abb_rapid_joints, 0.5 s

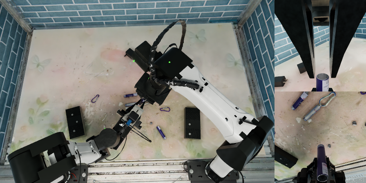R joints 41 105 106 -83 -13 77, 256 -38 203, -5 26 -96, -58 -79 -18, 14. L joints -62 102 23 82 -24 14, 252 -25 165, 79 -61 5, -59 -78 -21, 12. Camera 52 -13 828, 35 0 -94, -3 -100 -2
T_ROB_R: MoveAbsJ [40.6,105.3,106.4,-82.9,-12.6,76.8], vmax, fine, tool0;
T_ROB_R: g_MoveTo 14.3;
T_ROB_L: MoveAbsJ [-62.0,101.9,23.3,82.4,-24.4,13.8], vmax, fine, tool0;
T_ROB_L: g_MoveTo 11.8;

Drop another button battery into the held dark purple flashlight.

T_ROB_R: MoveAbsJ [33.4,90.3,90.4,-85.4,-9.3,69.0], vmax, fine, tool0;
T_ROB_R: g_MoveTo 18.6;
T_ROB_L: g_MoveTo 0.0;
